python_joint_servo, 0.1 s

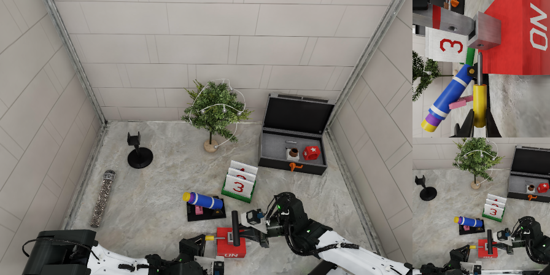R joints 35 58 18 5 -50 -28, 141 -53 142, 1 93 -38, -100 1 -1, 18. L joints -88 72 11 20 -49 42, 134 58 82, 76 -50 -43, -49 -1 -87, 15. Camera -129 54 922, 65 -1 -76, 0 -100 1
right.servo_j([0.612, 1.010, 0.321, 0.091, -0.865, -0.488])
right.gripper.move(0.018)
left.servo_j([-1.538, 1.249, 0.193, 0.353, -0.847, 0.731])
left.gripper.move(0.015)

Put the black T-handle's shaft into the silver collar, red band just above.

right.servo_j([0.643, 1.027, 0.315, 0.128, -0.834, -0.467])
right.gripper.move(0.003)
left.gripper.move(0.000)
